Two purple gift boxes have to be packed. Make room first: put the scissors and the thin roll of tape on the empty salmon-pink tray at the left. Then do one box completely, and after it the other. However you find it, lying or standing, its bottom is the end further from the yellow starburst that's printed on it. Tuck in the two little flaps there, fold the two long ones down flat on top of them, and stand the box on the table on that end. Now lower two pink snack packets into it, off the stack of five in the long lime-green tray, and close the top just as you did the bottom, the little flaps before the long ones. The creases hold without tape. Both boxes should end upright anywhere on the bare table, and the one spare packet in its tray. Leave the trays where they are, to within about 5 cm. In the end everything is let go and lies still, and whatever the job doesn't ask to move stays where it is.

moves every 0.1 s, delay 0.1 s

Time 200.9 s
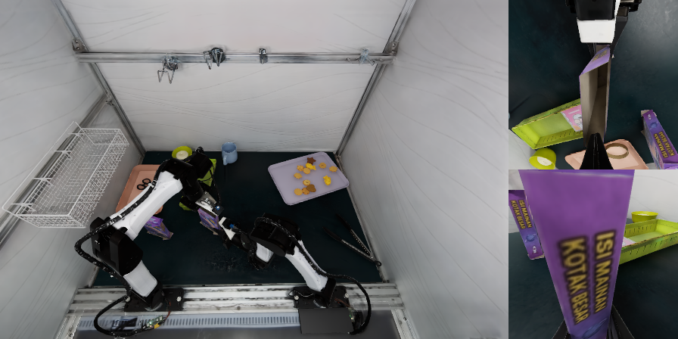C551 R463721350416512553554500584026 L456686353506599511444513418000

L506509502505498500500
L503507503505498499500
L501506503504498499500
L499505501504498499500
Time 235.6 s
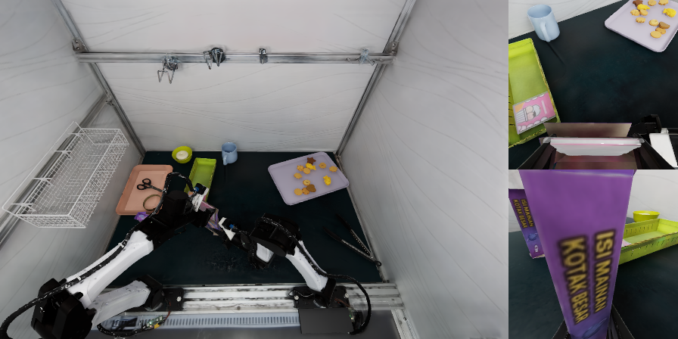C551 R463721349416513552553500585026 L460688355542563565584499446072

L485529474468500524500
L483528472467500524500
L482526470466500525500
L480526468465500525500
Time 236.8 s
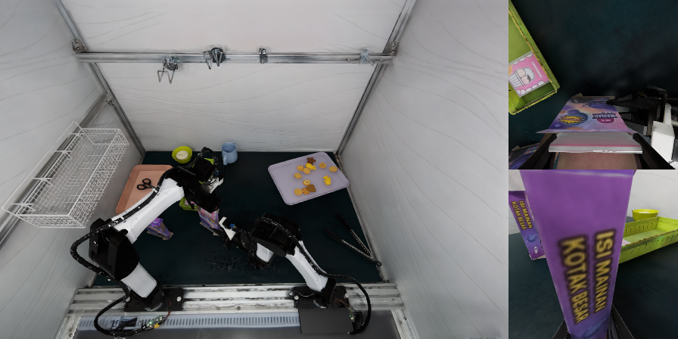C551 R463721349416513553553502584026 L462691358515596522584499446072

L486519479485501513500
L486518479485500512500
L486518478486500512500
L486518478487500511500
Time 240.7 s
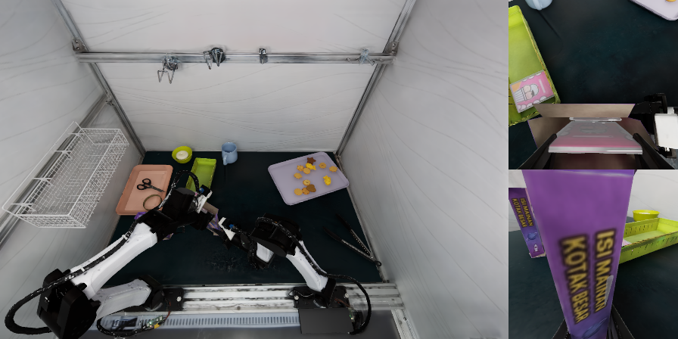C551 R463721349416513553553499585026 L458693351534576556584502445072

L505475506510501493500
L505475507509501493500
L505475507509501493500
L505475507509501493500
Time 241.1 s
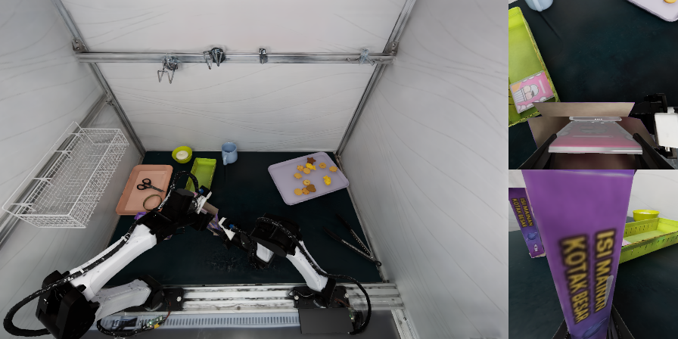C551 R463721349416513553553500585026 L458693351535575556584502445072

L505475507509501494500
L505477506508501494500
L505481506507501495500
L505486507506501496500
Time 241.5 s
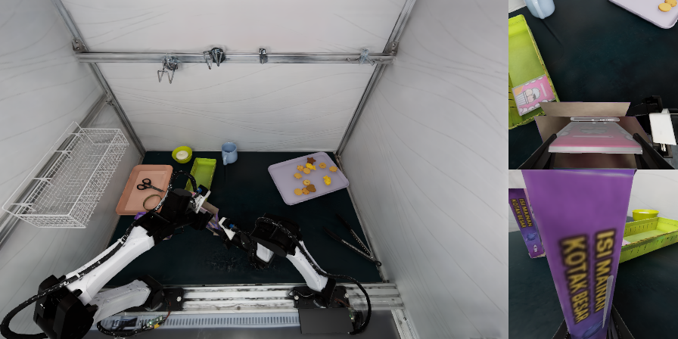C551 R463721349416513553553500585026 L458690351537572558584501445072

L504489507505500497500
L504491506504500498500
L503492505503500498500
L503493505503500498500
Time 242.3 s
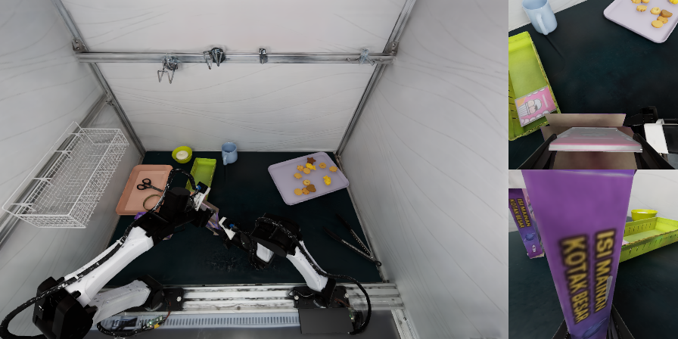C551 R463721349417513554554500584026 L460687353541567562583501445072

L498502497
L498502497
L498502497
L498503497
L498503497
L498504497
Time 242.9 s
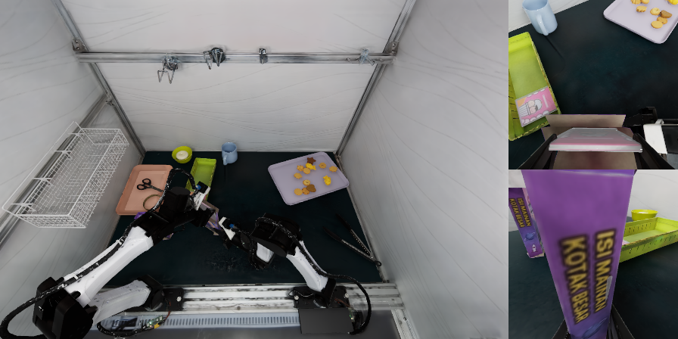C551 R463721349417513553554500584026 L460686353541567562583501445072

L498504498
L498504498
L498504498
L499507499
L499510500
L498515500497500503500
L497520499495500503500
L495526497492500506500
L494531494489500507500
L495528492489500507500
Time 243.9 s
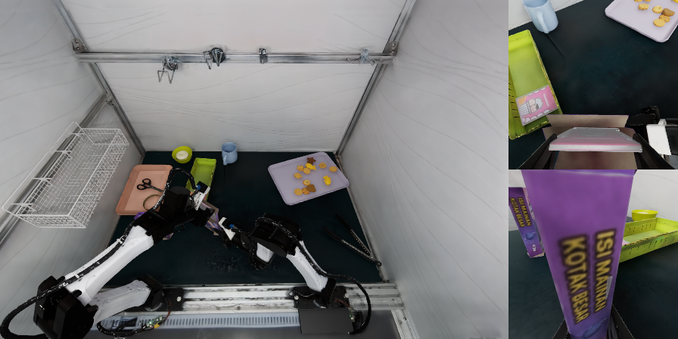C551 R463721349417513553554499584026 L459688354539568561584501445072

L493526489485500510500
L491529486479500514500
L490530485480500513500
L490529485479500514500
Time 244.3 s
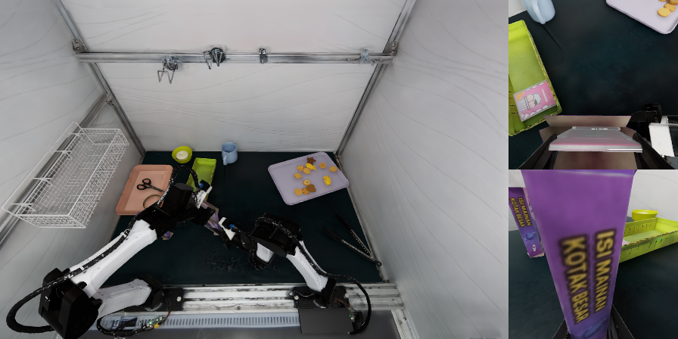C551 R463721349416513553554499584026 L460688354537574556584500445072

L490529484477500516500
L492528487479500515500
L493527488483500512500
L492525486487500510500
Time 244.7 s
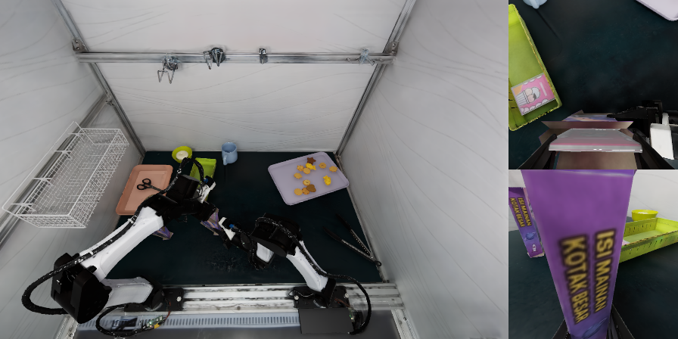C551 R463721349416513553554499584026 L460689356532582548583500445072

L493524488488500509500
L493524489489500508500
L493524489490499508500
L493524488490500508500
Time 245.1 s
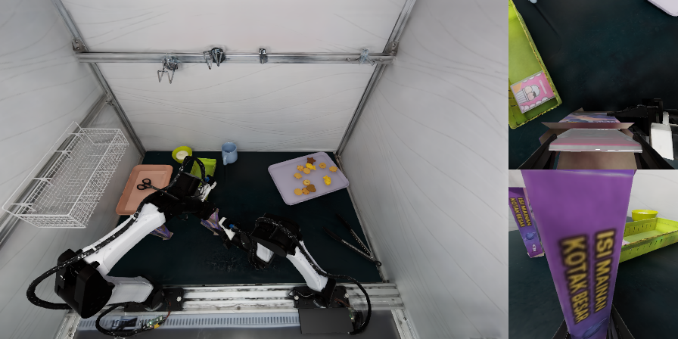C551 R463721349416513553554499584026 L460689356530584546583500445072

L493524488490500508500
L492524488491500507500
L492523488491500507500
L492523487491500507500
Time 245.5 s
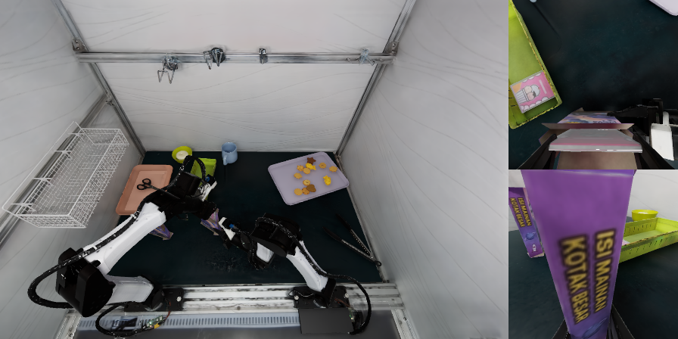C551 R463721349416513553554499584026 L460689356530584545583500445072

L492522488491499507500
L492521488492499506500
L492521488492499506500
L492521488492500506500
L492521488492500506500
L491521488492500506500
L491521488492499506500
L492521488492499506500
L492521488492499506500
L491521488492499506500
L491521488492500506500
L500500500500500500500
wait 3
L499496498501500499500
L498491498503500499500
L496489495506500496500
L494487492509500495500
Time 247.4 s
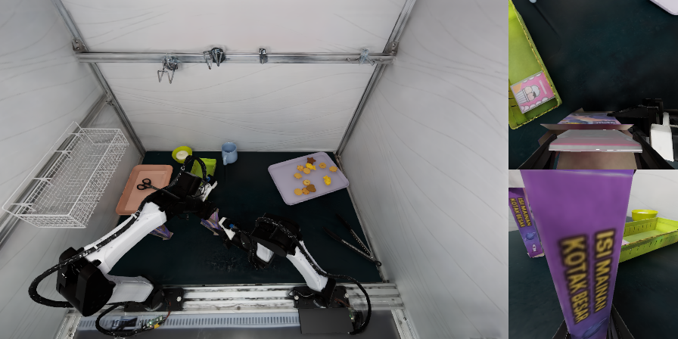C551 R463721349416513553554499584026 L461689356530584545583500445072

L495487493509500494500
L498488496508500495500
L498489497506500496500
L498489495506500496500
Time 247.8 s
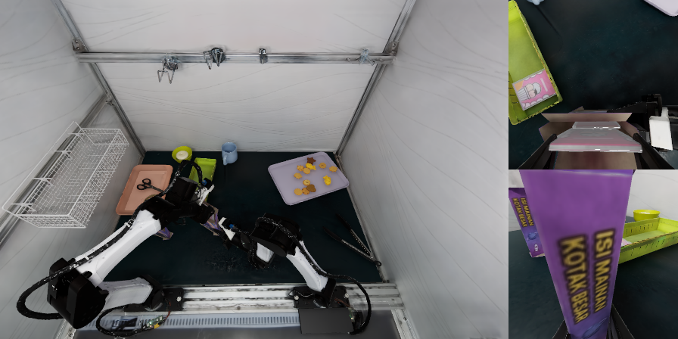C551 R463721349416513552553499585026 L459689353531581549583501445072

L496490494506500496500
L496490494505500496500
L497491495504500497500
L498491496503500497500
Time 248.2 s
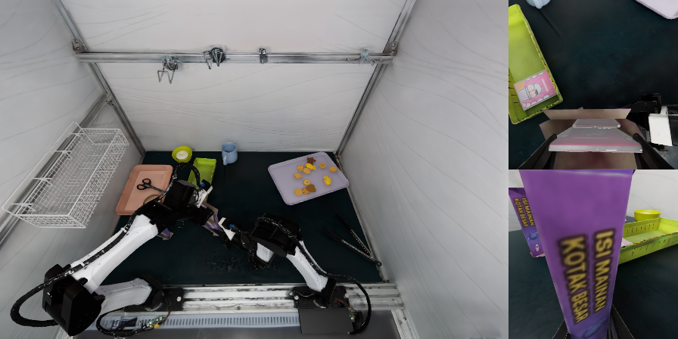C551 R463721349416513552552499585026 L458688352532580551584501445072

L499491498503500497500
L500491498503501497500
L500490499503501497500
L500491499503501497500
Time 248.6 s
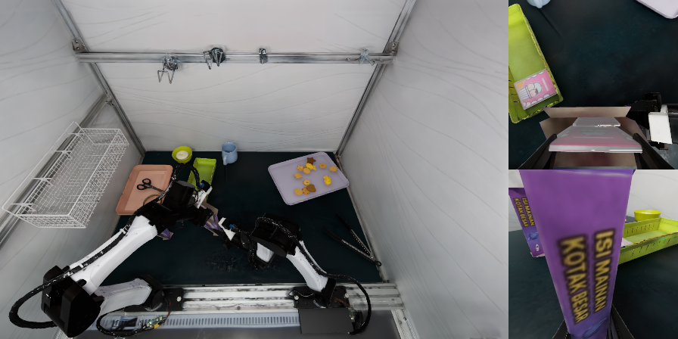C551 R463721349416513552552500585026 L458688352532579551584501445072

L500491499503500498500
L500491500503500498500
L501492501502500498500
L501494502
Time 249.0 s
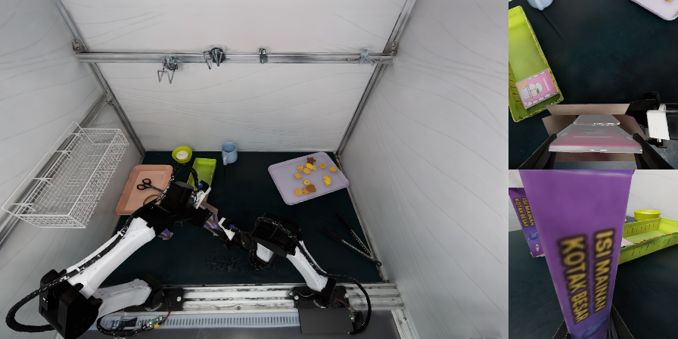C551 R463721349416513552552500585026 L457687351533578552584501445072

L502496502
L502496502
L502496502
L502496502
L502496502
L501497502
L502496502
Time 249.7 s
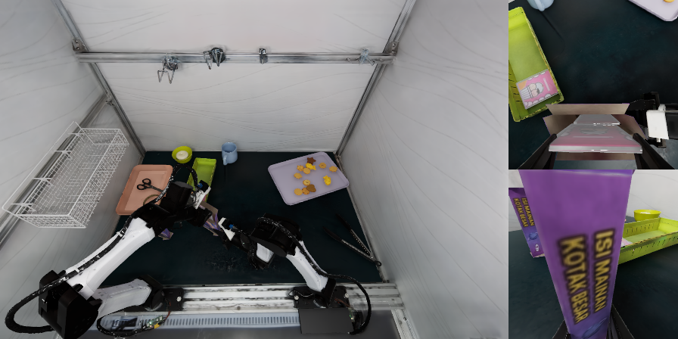C551 R463721349416513552553500585026 L457687351533578553584501445072

L502497502
L502497502
L501498502
L501498501
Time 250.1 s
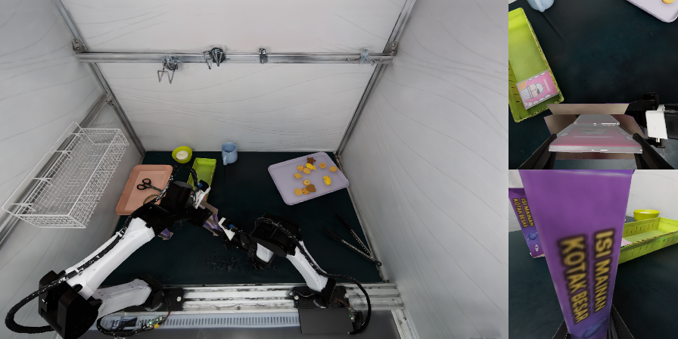C551 R463721349416513552553500585026 L457687351534578553584501445072

L501499501
L501499501
hold
L501499501
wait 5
L500497501
L500495500500500500500
L501491502
L501489502501500500500
L500494501
L499501499
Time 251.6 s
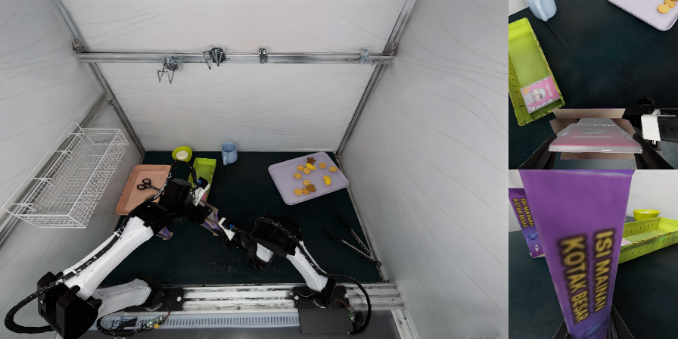C551 R463721349416513552553500585026 L458682352535576555584501445072

L498505497497500502500
L498505498497500502500
L499504498
L499504499
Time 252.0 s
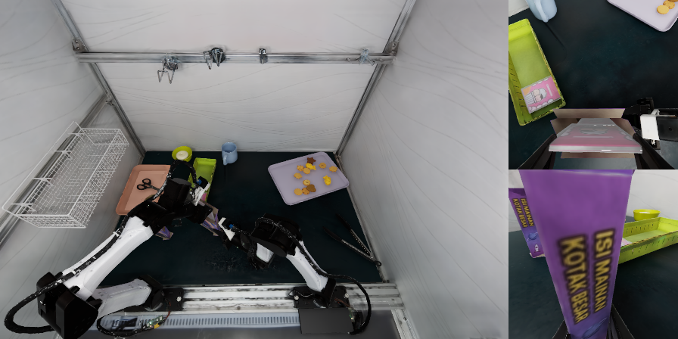C551 R463721349416513552553500585026 L458682352535576555584501445072

L499505499
L499505499
L499503499
hold
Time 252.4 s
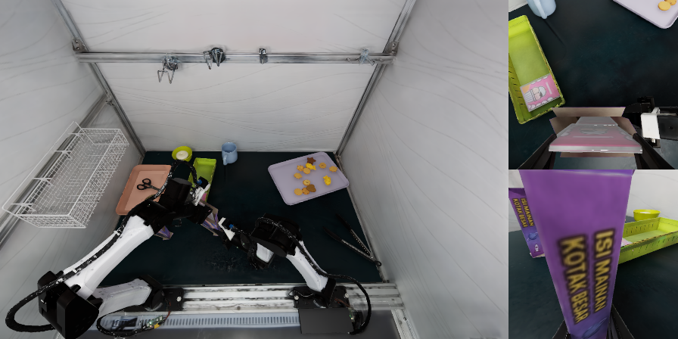C551 R463721349416513552553500585026 L458683352534577553584501445072

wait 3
L503500505501500500500
L506499510
L507500511
L506500511503500498500
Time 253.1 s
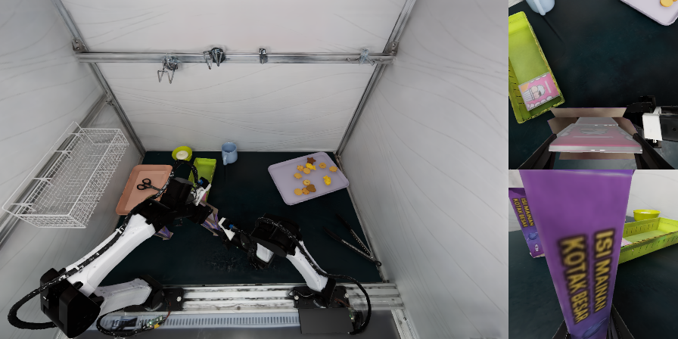C551 R463721349416513552553500585026 L458684352533579552584501445072

L504500508504500498500
L503502506504500498500
L503508503503500499500
L502512503
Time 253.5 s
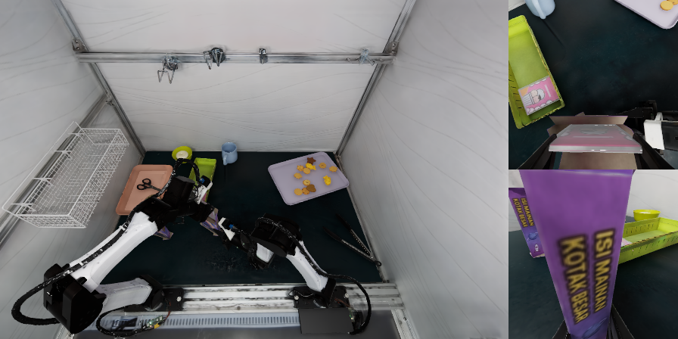C551 R463721349416513552553500585026 L459685354534578553584501445072

L502512503
L501511503
L501509502
L500508502
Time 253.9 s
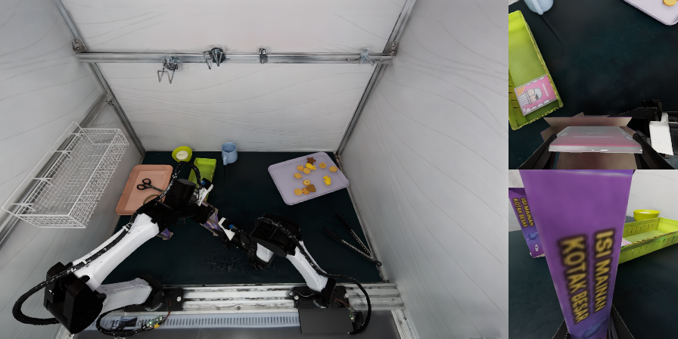C551 R463721349416513552553500585026 L459688354534578553584501445072

L500508501502500499500
L499509500501500500500
L500507499
L500504500
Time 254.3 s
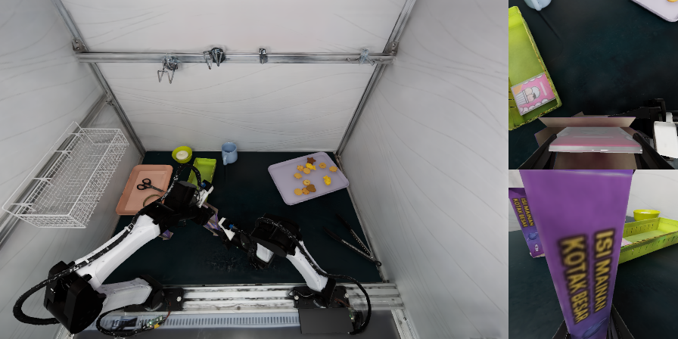C551 R463721349416513552553500585026 L459691354534578552584501445072

L500503500
L500503500
L500503500
L500502500
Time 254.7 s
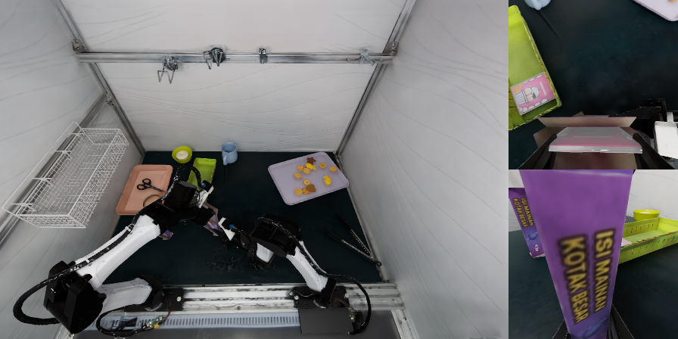C551 R463721349416513552553500585026 L459691354534578552584501445072

hold
hold
L500498501
L500498500
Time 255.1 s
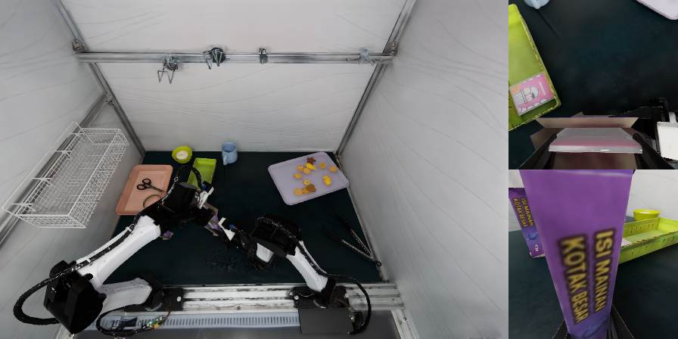C551 R463721349416513552553500585026 L459692354534578553583501445072

hold
hold
hold
hold
